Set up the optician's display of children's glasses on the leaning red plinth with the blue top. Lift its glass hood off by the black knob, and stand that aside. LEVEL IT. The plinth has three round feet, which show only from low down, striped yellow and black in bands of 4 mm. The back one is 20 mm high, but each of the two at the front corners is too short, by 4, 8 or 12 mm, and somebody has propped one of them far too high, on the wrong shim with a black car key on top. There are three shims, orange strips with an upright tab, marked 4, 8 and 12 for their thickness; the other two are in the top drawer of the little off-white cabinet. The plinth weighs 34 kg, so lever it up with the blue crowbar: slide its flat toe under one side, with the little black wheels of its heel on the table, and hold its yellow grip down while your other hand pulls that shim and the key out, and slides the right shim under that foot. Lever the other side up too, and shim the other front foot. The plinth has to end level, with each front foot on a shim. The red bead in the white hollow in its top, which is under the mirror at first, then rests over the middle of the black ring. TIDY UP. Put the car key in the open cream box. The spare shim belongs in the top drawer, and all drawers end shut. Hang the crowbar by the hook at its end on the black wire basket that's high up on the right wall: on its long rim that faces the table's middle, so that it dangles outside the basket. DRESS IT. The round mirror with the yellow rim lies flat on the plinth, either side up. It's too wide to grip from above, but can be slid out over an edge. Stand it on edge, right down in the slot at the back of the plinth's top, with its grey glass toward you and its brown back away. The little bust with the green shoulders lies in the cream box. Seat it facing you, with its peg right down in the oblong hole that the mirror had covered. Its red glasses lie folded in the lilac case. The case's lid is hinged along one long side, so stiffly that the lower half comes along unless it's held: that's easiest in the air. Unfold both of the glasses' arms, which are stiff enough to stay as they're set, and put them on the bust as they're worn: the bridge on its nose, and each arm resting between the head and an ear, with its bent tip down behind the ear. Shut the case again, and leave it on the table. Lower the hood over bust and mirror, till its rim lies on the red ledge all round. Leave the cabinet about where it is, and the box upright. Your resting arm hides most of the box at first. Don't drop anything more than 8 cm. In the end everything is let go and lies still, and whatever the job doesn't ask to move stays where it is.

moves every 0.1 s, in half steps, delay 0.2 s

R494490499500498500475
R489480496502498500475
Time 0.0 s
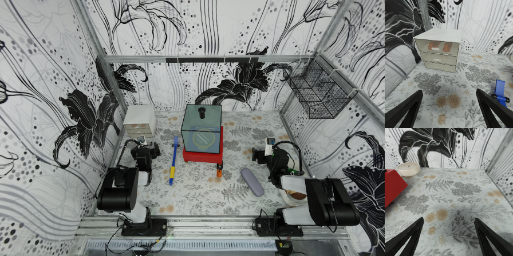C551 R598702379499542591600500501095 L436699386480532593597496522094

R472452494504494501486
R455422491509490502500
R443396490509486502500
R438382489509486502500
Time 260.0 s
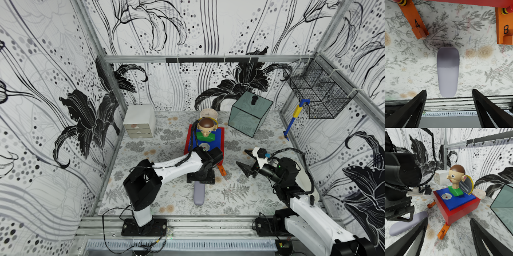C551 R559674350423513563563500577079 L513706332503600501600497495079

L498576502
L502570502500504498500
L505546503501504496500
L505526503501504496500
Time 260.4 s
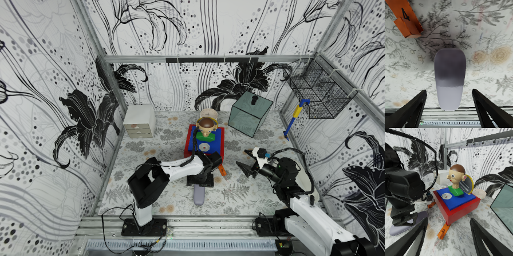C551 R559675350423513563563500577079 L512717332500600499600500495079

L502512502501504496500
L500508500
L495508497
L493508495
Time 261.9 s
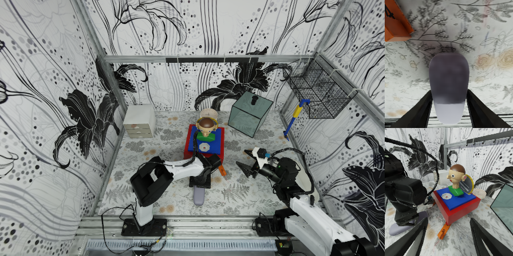C551 R559675350423513563563500577079 L512721332501600499600499493055

R438440497537476510500 L495354534502454479490
R434426496543474511500 L484356542498436474490
R434418498546474515500 L480364541494426473490
R434406496550474516500 L481370537492422471490
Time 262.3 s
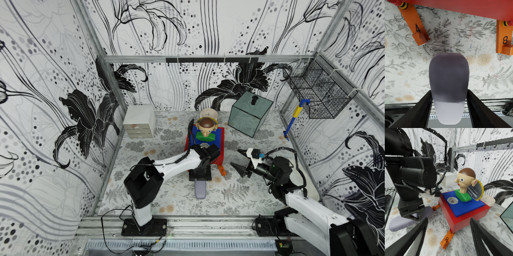C551 R550674350416509554554496584079 L512705337508600500600492505055

R433406494553472517500 L485370536491422469490
R439412491548474516500 L489366535491420467490
R444420487546474515500 L490364537493420467490
R458432486539480512500 L490364537492418465490
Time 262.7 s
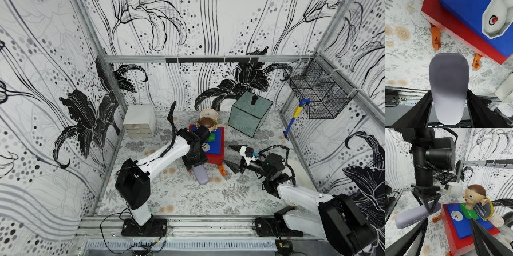C551 R541668351411498545545486588079 L509690345519598502591482537055

R470446486531484510500 L489364535492418465490
R483462487522490506500 L490374531493424467490
R490474490515494505500 L492384528493430469490
R492482491511494502500 L496416517493446475490
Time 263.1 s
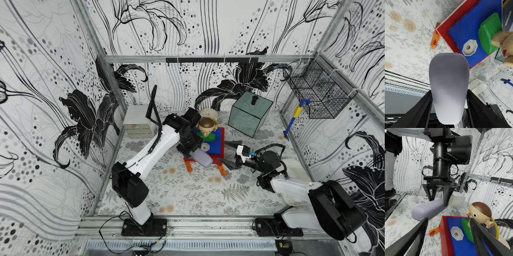C551 R534660350407486534537473589079 L506668355532594512562469572055

R492486493507496503500 L499444513492460481490
R493488495506496501500 L503472503492474490490
R493488495506496501500 L507484503494484493490
R495490497 L506486501498490492490
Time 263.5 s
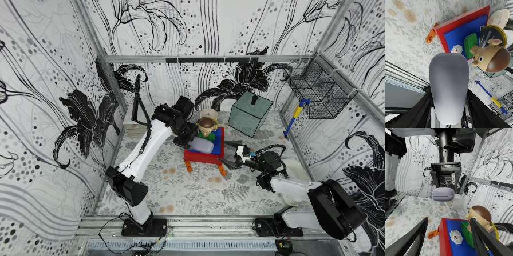C551 R533658350407484532536471589079 L504656359538590520538465586055

R498496498 L507484503501494494490
L509482502503496493490
L507482503503496493490
L507484505503498493490
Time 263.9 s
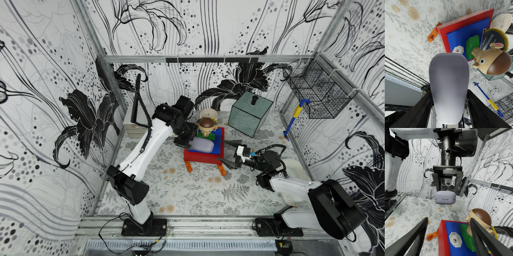C551 R532657349406483531535469588079 L504656359537591519535468588055

L507488503
L505492503
L502496502
hold
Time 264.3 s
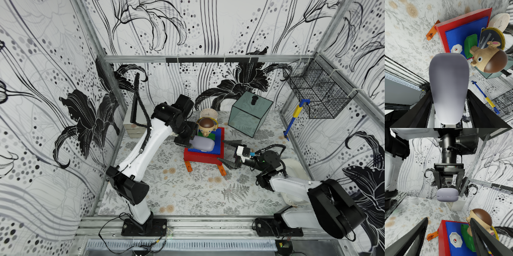C551 R532657349406483530534469589079 L505655359539590520533467588055

hold
R487496505
R473492508
R457490511498502502500
R455494518
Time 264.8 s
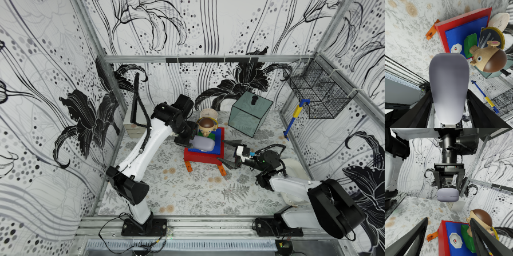C551 R531656349406483529533468589079 L505654359540590520532466588055

R469504519496506501500
R474504522496508501500
R476502520496508499500
R473498516498506500500
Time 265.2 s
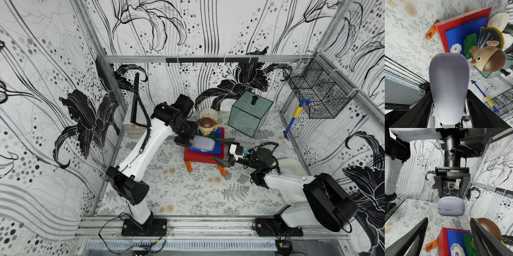C551 R525654350406481527532467589079 L505654359540590520532466588055

R481498514
R485506516496506499500
R487506515496506499500
R484504514496504499500
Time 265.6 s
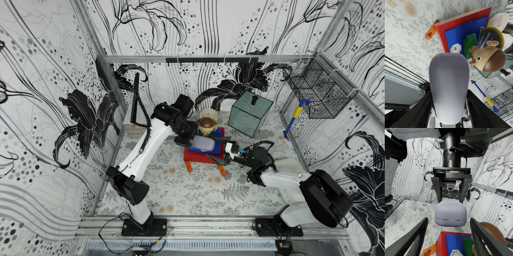C551 R520653351406480528533467588079 L505654359540589520532466588055

R483504514496504499500
R482506512496504499500
R488508511495504497500
R494510509495504497500
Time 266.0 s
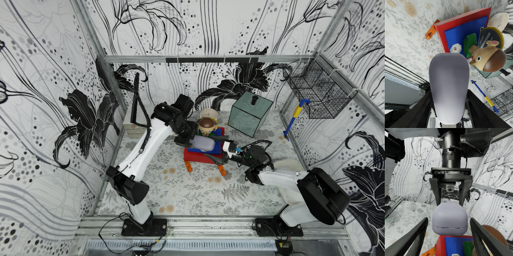C551 R518652352406480528533467588079 L505654359540589520532466588055

R498510509495504497500
R500510508496504499500
R500510508496504499500
R500510508496504499500
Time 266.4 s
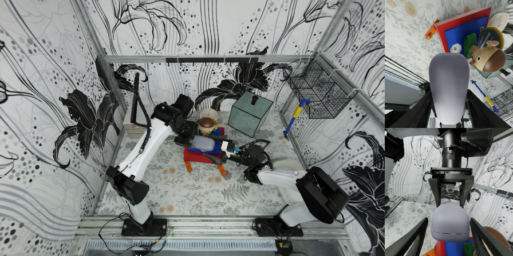C551 R517652352406480528533467588079 L505654359540589520532466588055

R499506506
R498504502498502498460
R498504500498502498460
R500502500498500498476
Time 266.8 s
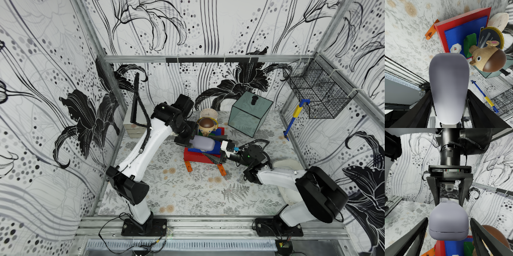C551 R517653353406481529534468588071 L505654359540589520532466588055

R500502500498500498485
R500502500498500498485
R500502500498500498485
hold
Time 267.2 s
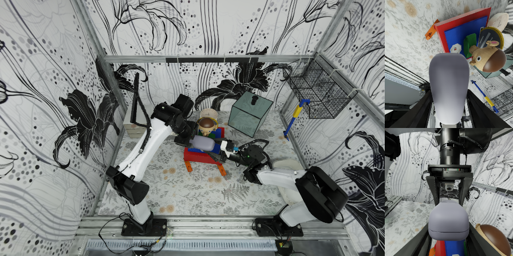C551 R517653353407481530535468588054 L505654359540589520532466588055

hold
hold
hold
hold
hold
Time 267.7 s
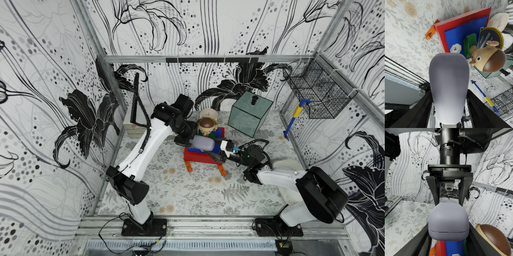C551 R517653353407481530535468588054 L505654359540589520532466588055

L500500500504498499490
L500498500507498496490
R500504500498500502490 L498496498515496493490
R502500498498500502490 L496492501522492489490
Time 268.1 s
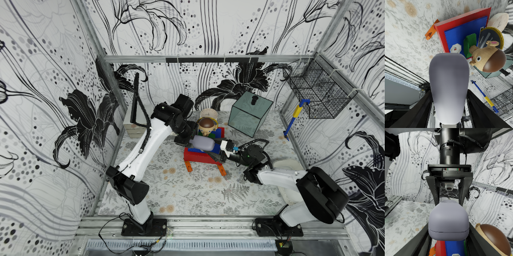C551 R517653353406482530535469588054 L505654359540589520532466588055

R502498498499502504490 L496490501523492491490
L498488502521494491490
R504498501 L501490504515496495490
R504500501 L501494504510498498490
